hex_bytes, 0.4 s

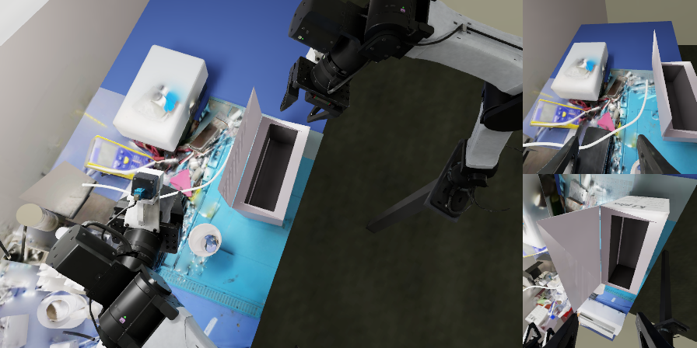R 68 605 313, -42 89 -16, 89 38 -23, 55. L -171 598 149, 8 52 85, 98 13 -17, 56. Camera 867, 0 95 30, 100 0 0

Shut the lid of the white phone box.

8007EB7D38248047E56BC8247F08227DF8028126AC
